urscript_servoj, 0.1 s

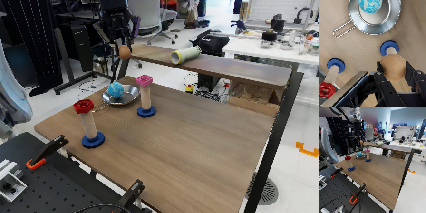R joints 30 28 -14 -101 -2 123 135, 611 153 199, -6 -17 -98, 89 -46 3, 33. Camera 185 -321 401, 65 53 -55, 61 -79 -4
servoj([0.5168, 0.4910, -0.2505, -1.7669, -0.0280, 2.1394, 2.3617])
rq_move(157)

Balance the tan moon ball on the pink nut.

servoj([0.4931, 0.4903, -0.2748, -1.7687, -0.1044, 2.0970, 2.2510])
rq_move(255)
